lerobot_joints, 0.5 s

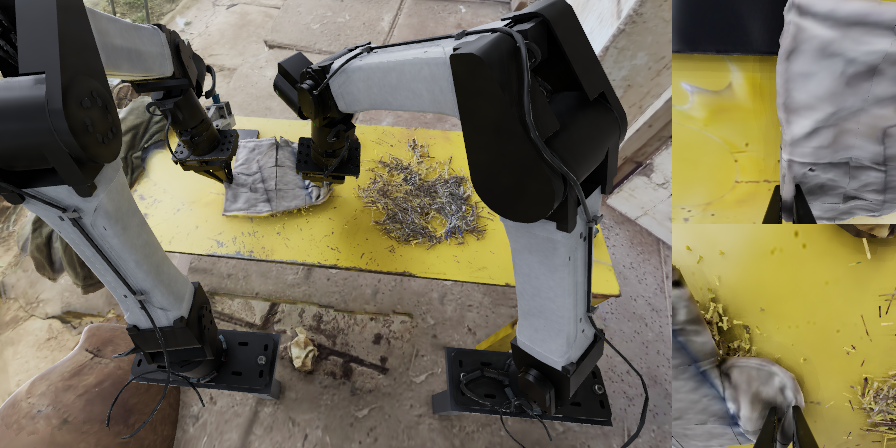R joints 45 121 90 -50 1 43, 313 79 34, 13 11 -98, 4 -99 -10, 12. L joints 11 106 69 -55 6 9, 312 269 33, -2 -11 -99, 2 -99 11, 9. Camera -75 13 542, 51 7 -86, 8 -100 -3
{"right_j1.pos": 45.3, "right_j2.pos": 121.2, "right_j3.pos": 90.4, "right_j4.pos": -49.6, "right_j5.pos": 1.2, "right_j6.pos": 42.7, "right_grip.pos": 13, "left_j1.pos": 10.9, "left_j2.pos": 105.6, "left_j3.pos": 68.7, "left_j4.pos": -55.3, "left_j5.pos": 6.3, "left_j6.pos": 9.4, "left_grip.pos": 9}

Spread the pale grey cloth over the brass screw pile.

{"right_j1.pos": 45.4, "right_j2.pos": 121.0, "right_j3.pos": 90.0, "right_j4.pos": -49.4, "right_j5.pos": 1.2, "right_j6.pos": 42.8, "right_grip.pos": 29, "left_j1.pos": 10.9, "left_j2.pos": 105.6, "left_j3.pos": 68.7, "left_j4.pos": -55.3, "left_j5.pos": 6.3, "left_j6.pos": 9.4, "left_grip.pos": 30}
